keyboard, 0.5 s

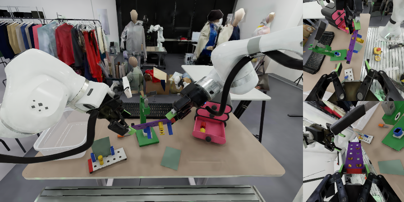R 79 332 427, -76 55 -34, 29 76 58, 71. L -66 326 391, 62 73 27, 32 8 -94, 84. Camera 589, 1 50 86, 100 -2 0

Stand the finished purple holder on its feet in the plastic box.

R> d8 r11 w9 k19 e4 l6 x40 L> d41 r8 s20 i14 q13 j6
